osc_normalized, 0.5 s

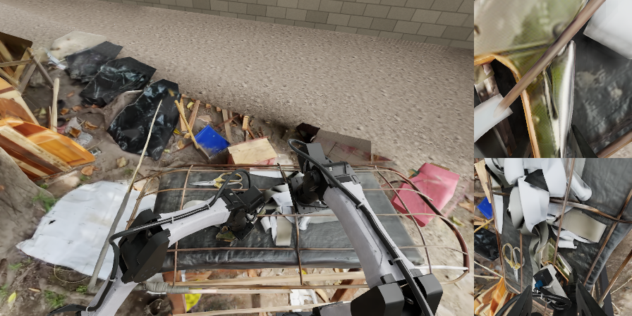R 313 -259 207, 34 6 -94, -93 -15 -34, 39. L 303 -92 21, 14 -13 -98, -71 -70 -1, 34. Camera -70 -59 830, 67 -3 -74, -2 -100 2

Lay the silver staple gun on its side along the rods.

[0.000, 0.000, 0.000, 0.000, 0.000, 0.000, 0.13, -0.007, 0.006, -0.010, -0.007, -0.005, 0.000, 1.00]
